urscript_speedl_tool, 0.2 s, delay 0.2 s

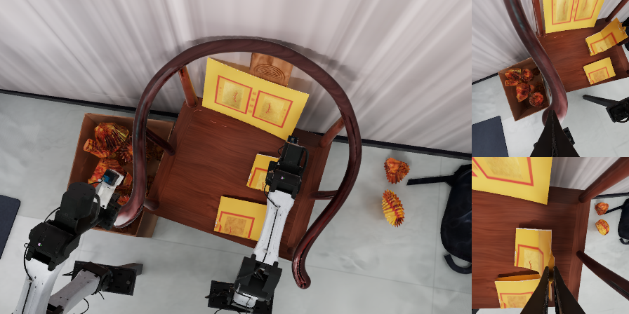R 155 1222 218, 14 95 29, 97 -6 -25, 9. L -319 1054 118, 29 84 47, 85 0 -52, 0. Camera 1374, 0 98 21, 100 0 0

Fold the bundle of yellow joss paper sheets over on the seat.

speedl(in_tool([0.001, -0.001, -0.005, 0.00, 0.00, 0.00]), a=5) # right
rq_move(255) # right
speedl(in_tool([0.000, 0.000, 0.000, 0.00, 0.00, 0.00]), a=5) # left
rq_move(255) # left
